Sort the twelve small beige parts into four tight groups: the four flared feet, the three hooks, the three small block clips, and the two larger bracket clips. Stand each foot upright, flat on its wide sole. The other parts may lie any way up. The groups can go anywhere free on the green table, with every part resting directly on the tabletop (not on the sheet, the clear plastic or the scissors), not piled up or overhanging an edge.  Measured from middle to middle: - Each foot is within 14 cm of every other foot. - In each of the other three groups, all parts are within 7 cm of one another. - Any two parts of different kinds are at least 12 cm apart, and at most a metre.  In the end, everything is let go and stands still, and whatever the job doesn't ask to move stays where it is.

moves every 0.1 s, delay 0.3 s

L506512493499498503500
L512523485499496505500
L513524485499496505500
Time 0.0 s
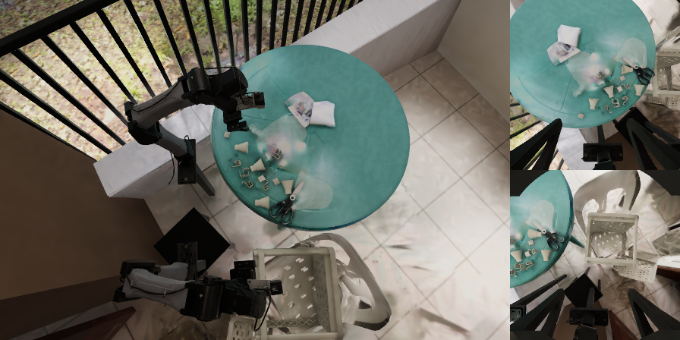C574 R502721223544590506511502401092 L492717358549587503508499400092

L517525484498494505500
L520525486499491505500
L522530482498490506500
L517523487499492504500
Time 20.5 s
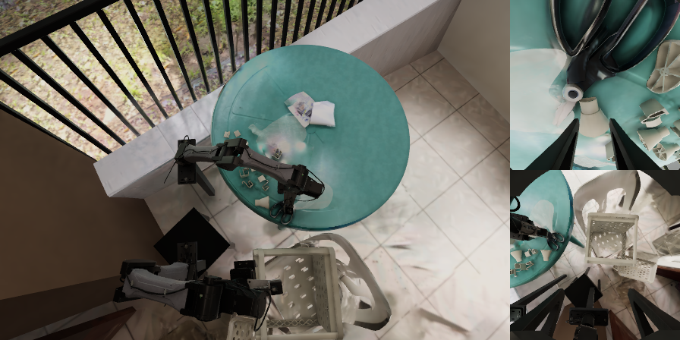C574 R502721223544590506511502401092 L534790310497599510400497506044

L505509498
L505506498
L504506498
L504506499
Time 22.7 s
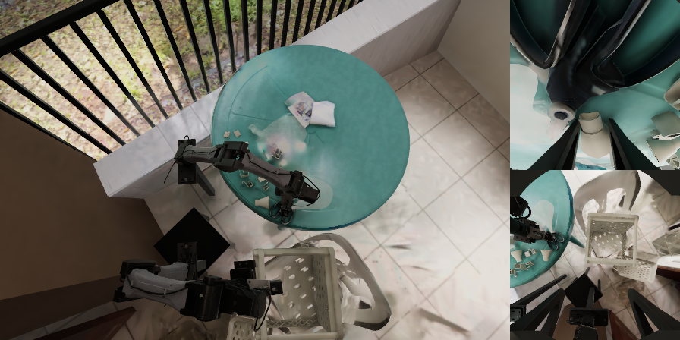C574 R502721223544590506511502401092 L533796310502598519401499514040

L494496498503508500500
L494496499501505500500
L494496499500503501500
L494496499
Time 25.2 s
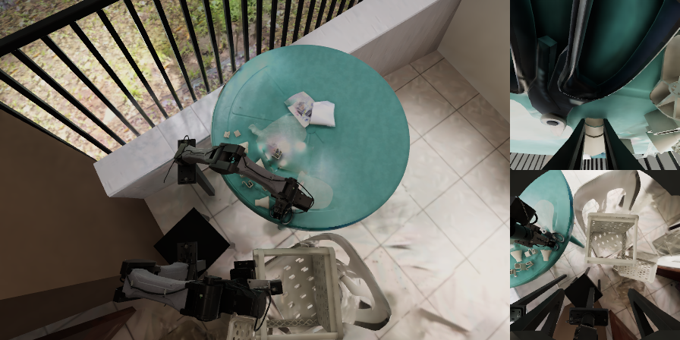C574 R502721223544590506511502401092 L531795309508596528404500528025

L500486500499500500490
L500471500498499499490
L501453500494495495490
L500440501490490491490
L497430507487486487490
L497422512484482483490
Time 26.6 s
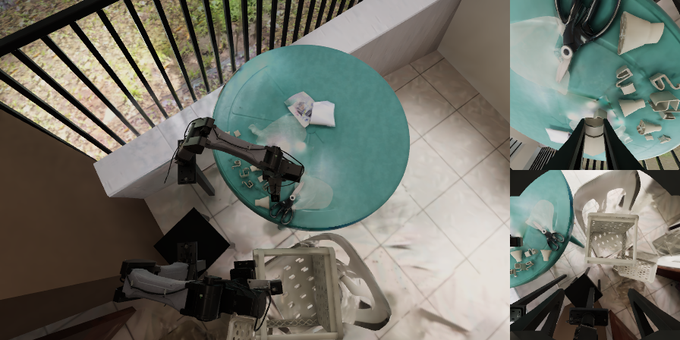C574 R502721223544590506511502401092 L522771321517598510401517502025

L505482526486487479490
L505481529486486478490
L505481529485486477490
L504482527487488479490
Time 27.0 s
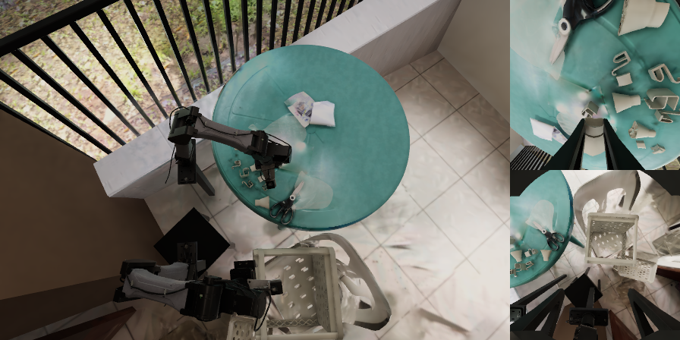C574 R502721223544590506511502401092 L516771332524597503404524487025

L504480530487487478490
L505479530486487477490
L503481527488489479490
L503480530488488478490
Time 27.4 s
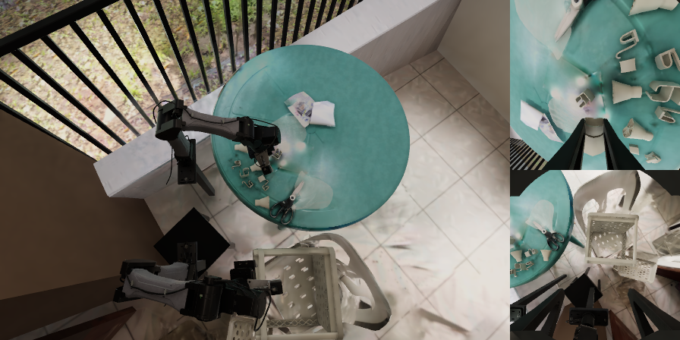C574 R502721223544590506511502401092 L512771342534594497410532471024

L503479531487488477490
L503480529489489478490
L502479531489489478490
L502478531489490477490
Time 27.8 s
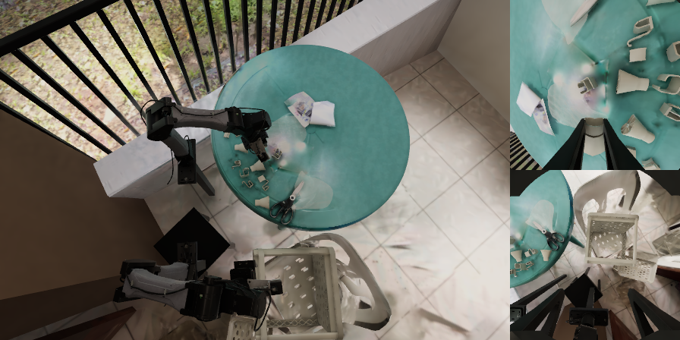C574 R502721223544590506511502401092 L508771352544589492418537456024

L501479529491490478490
L500479532491490478490
L500478532491490477490
L500478531492491478490
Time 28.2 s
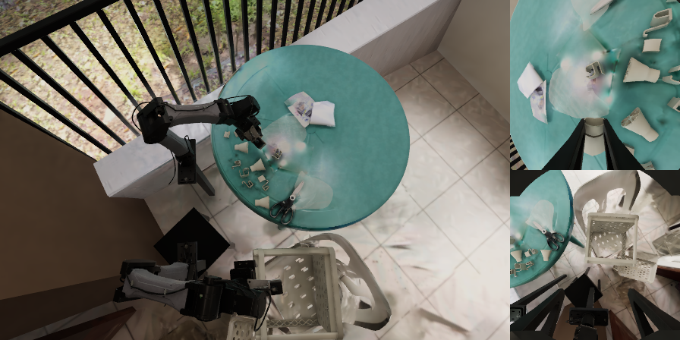C574 R502721223544590506511502401092 L503771363554583489430538440024

L499478533493491478490
L498477533493491477490
L498478530494491479490
L496481532493491480490
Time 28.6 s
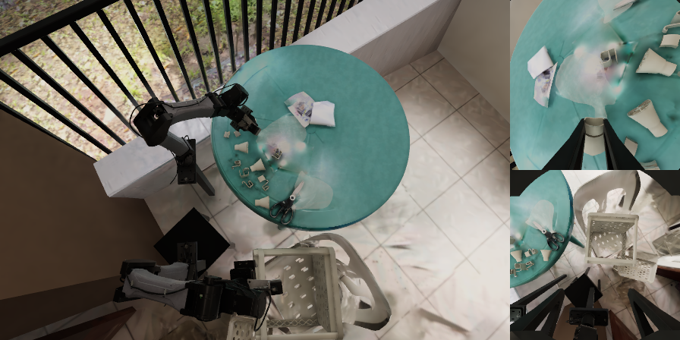C574 R502721223544590506511502401092 L499771374564576488443538427024

L496482534492491480490
L496485531493491482490
L494487532492491482490
L492486533492491482490
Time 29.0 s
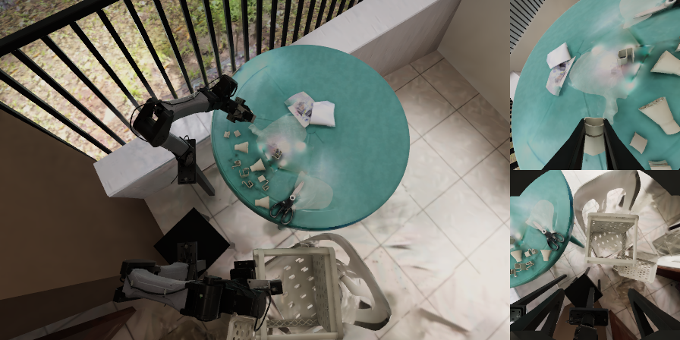C574 R502721223544590506511502401092 L495768384575565491457538418024

L493487532493491483490
L492485534493490483490
L492483536493490482490
L492483533494491483490
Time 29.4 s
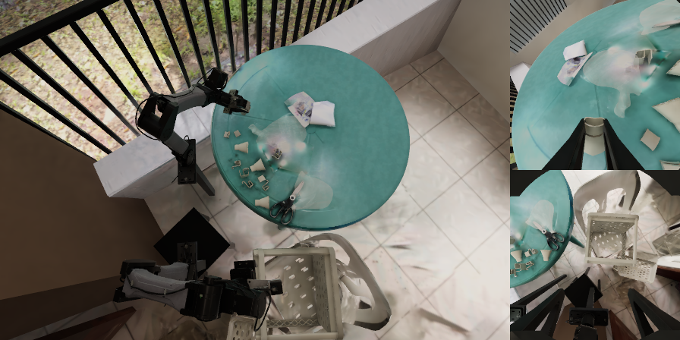C574 R502721223544590506511502401092 L491769395582556494472532409024

L491482537494491483490
L491479540495490482490
L492479537497491483490
L491480540497490483490
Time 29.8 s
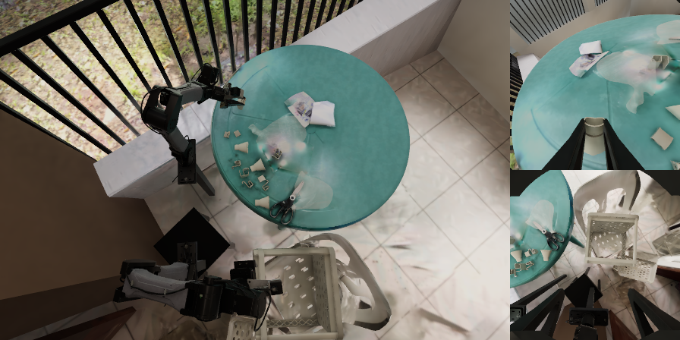C574 R502721223544590506511502401092 L487770405588548499487522403024

L490482542497490482490
L491483538498491484490
L491493535498490484490
L494498530499490484490
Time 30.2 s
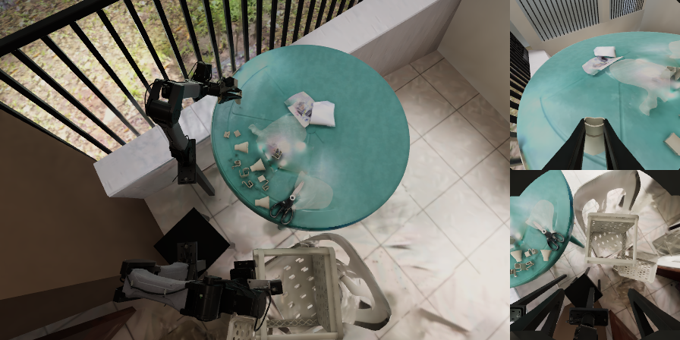C574 R502721223544590506511502401092 L483771415592538506501512401024

L494503525499491485490
L495505515500493488490
L497499509504495490490
L498496506506497491490
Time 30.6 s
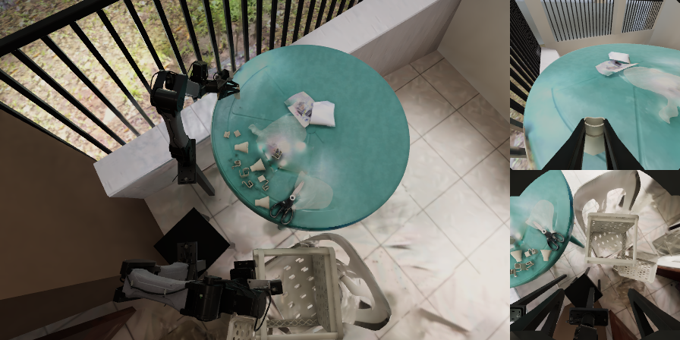C574 R502721223544590506511502401092 L480776425595530514514500401024

L498496504507497492490
L497496503506498494490
L497493502507498495490
L497495501506498496490
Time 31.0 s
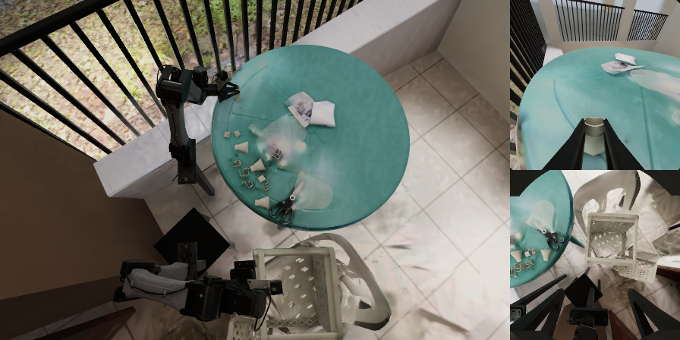C574 R502721223544590506511502401092 L480782427595525518520494402024

L496498500505498496490
L496500500504499497490
L496502499503499498490
L495502499502498499490
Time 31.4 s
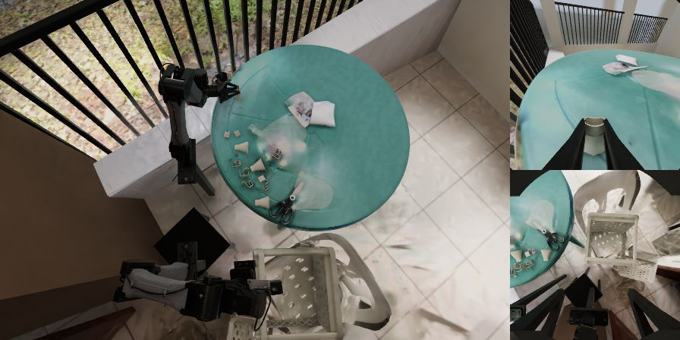C574 R502721223544590506511502401092 L480783428596521519520496402024

L495502499
L495502500
L495502500
L495502500
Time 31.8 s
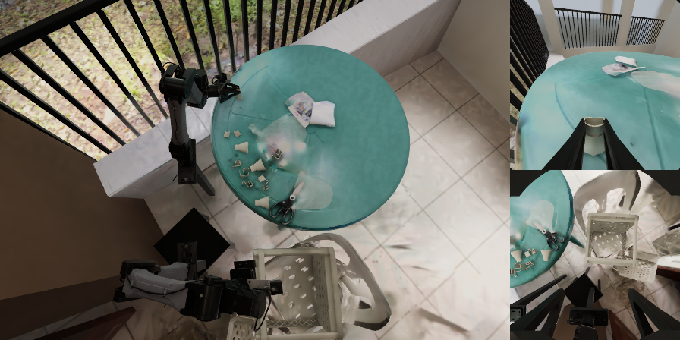C574 R502721223544590506511502401092 L480783428596519519519498402024

L495502499
L496502500
L497502501
L498502501
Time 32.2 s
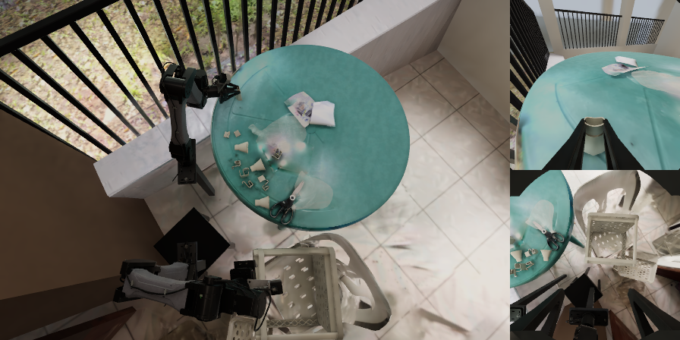C574 R502721223544590506511502401092 L480783428596518519520499402024

L499502501
hold
hold
hold
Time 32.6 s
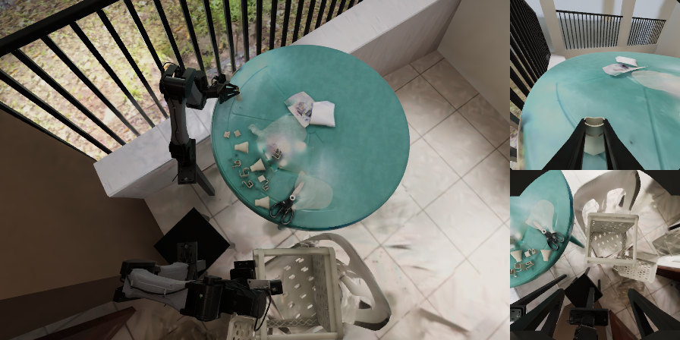C574 R502721223544590506511502401092 L479783428596518520520499402024

L499501500500500500525
L499501500500500500525
L500501500500500500521
L502494500
L503491501504502499500
L503491501503502499500
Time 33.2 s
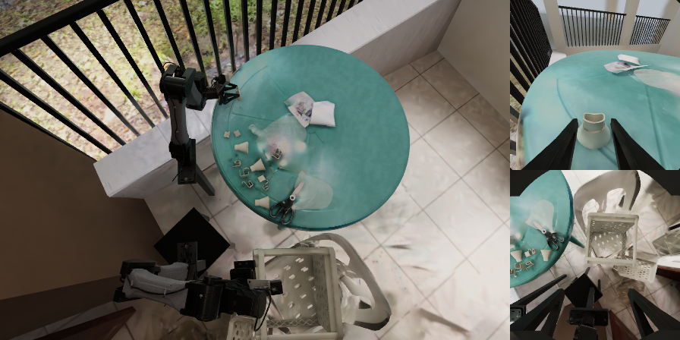C574 R502721223544590506511502401092 L478786428596520522523496403048

L497476498503502499500
L490462496503502499500
L488458482503504502500
L489463467503506505500
L493479456500508507500
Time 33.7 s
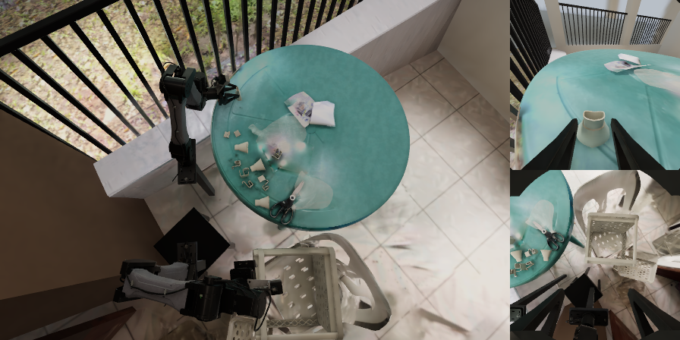C574 R502721223544590506511502401092 L478785428595521522524495403048

L497494449497508509500
L499503446496508510500
L501506445496508510500
L503507446497508511500
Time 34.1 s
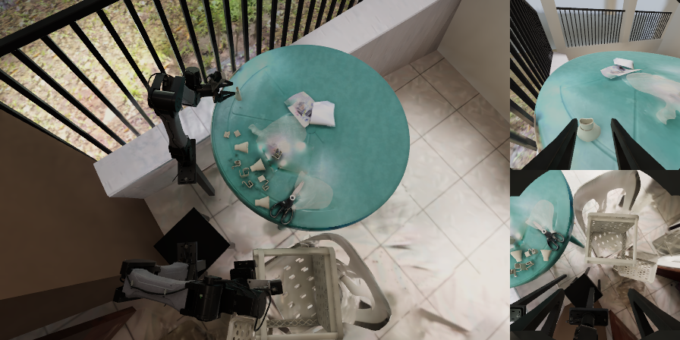C574 R502721223544590506511502401092 L474772421595524522522501402048

L504507446498507511500
L503507447498507511500
L502507447498506511500
L501507449498506512500
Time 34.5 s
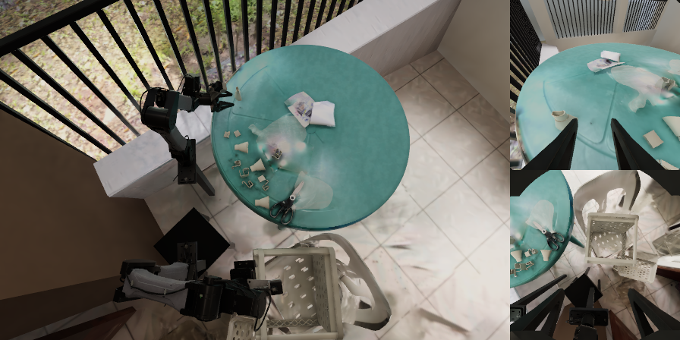C574 R502721223544590506511502401092 L474772406593533515516500401048

L500508449498506512500
L500508449498506512495
L499510449497505512495
L498510449497504512500
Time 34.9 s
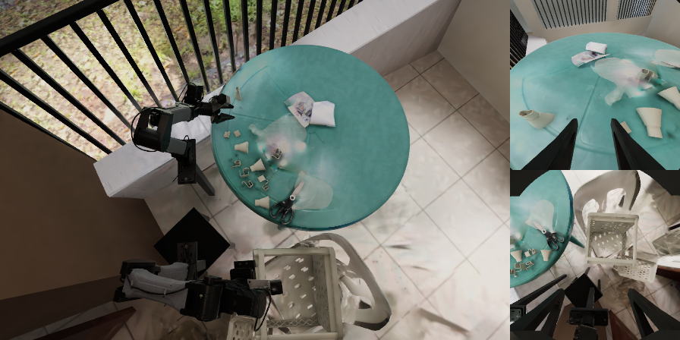C574 R502721223544590506511502401092 L475773391590543509510501400048

L497512452496503512500
L496514458495501512500
L496516464494500511500
L495515472494499510500
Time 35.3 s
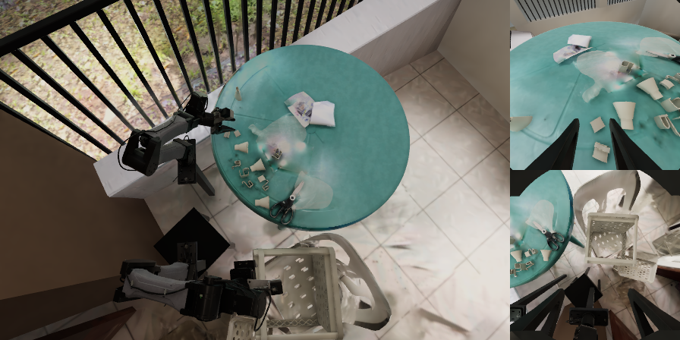C574 R502721223544590506511502401092 L477773375586551504501505400044

L495512480495498508500
L496512488496497506500
L497513492497498505500
L498513494498498504500
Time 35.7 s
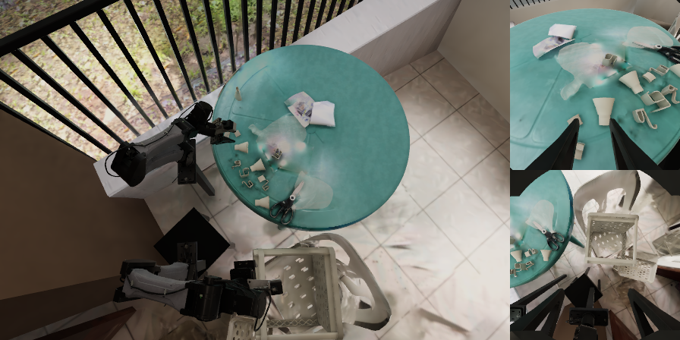C574 R502721223544590506511502401092 L477776364581559499496502400044

L500510495
L501508496
L502506497501500499500
L504503499502501498500
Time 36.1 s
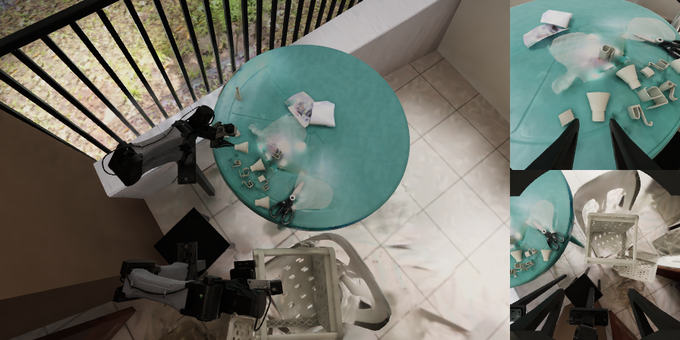C574 R502721223544590506511502401092 L475780361577563498498499400044

L506499500503501497500
L506497501503501497500
L506497501503501497500
L505496502502501497500
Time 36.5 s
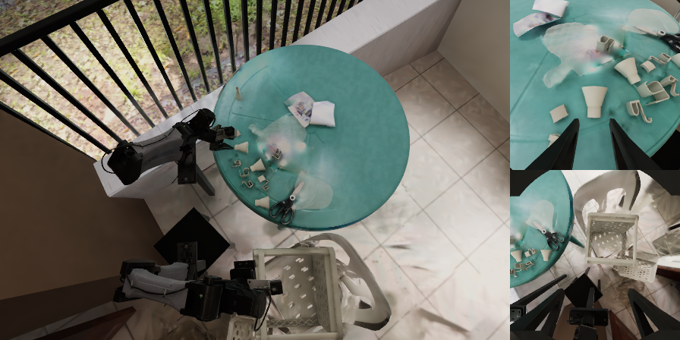C574 R502721223544590506511502401092 L474784360576565497498497400044

L505496501502501497500
L505496501502501497500
L504496500502501497500
L503497500
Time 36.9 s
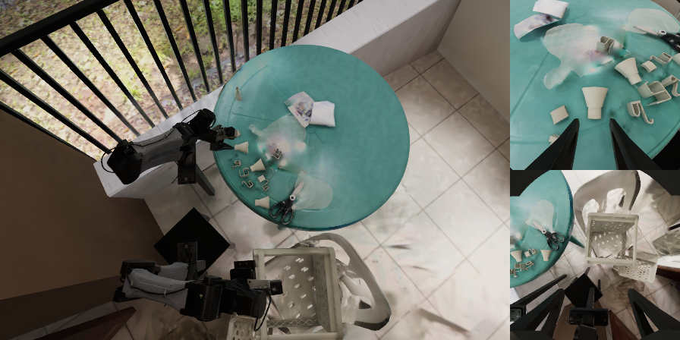C574 R502721223544590506511502401092 L475784360576565497498498400044

L502498500
L501498500
hold
hold
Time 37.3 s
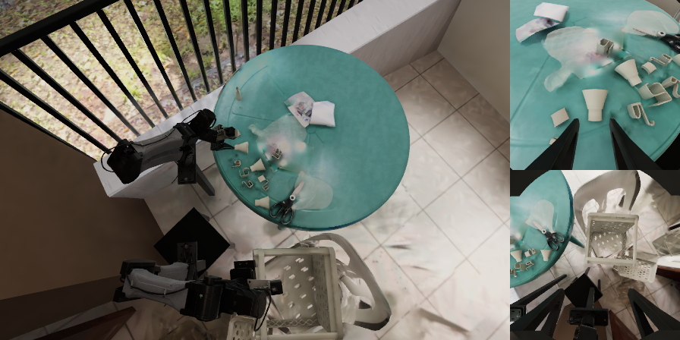C574 R502721223544590506511502401092 L476783360577564498497500400044

hold
L502509499
L504516499
L504514501
L506512504
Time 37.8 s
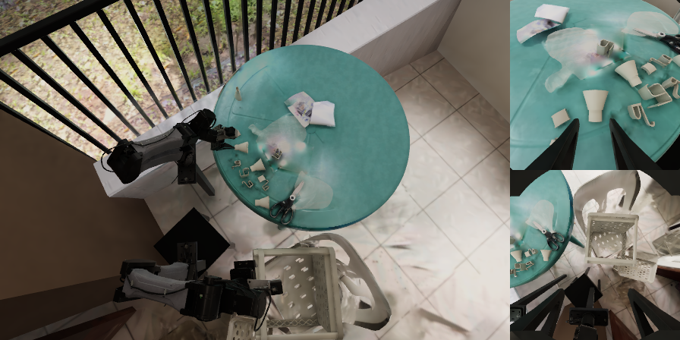C574 R502721223544590506511502401092 L476783360577563498497500400044

L509507506502499498500
L509506505502499498500
L508506505502499498500
L507504506503499498500
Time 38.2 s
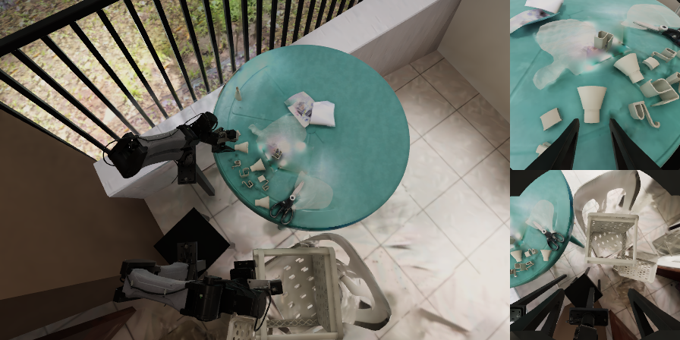C574 R502721223544590506511502401092 L476789358576565496496498400044

L507504506503499498500
L506503505503499498500
L505503504502499498500
L505504504
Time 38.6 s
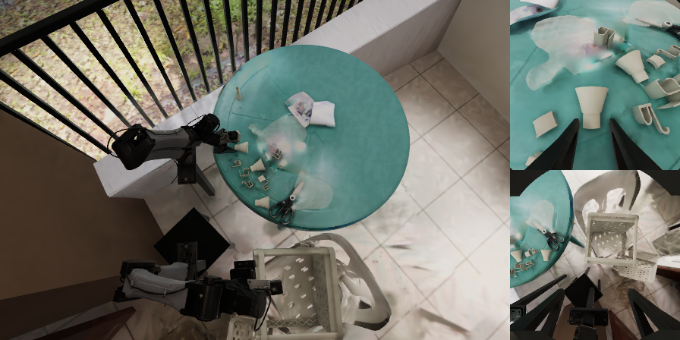C574 R502721223544590506511502401092 L478792358576565495496498400044

L505502504
L504500504
L503499504
L502499504
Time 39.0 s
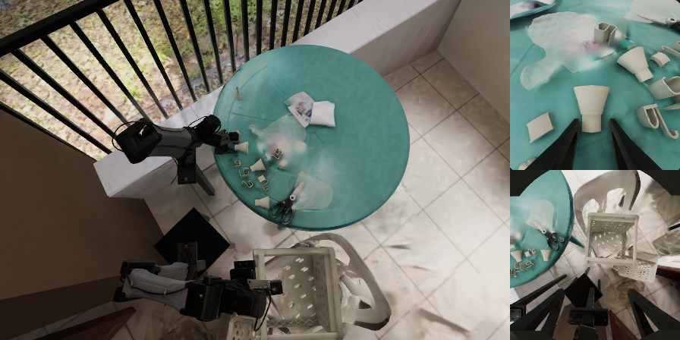C574 R502721223544590506511502401092 L478794358576565495496497400044

L501500503
L500501502
L500501502
hold
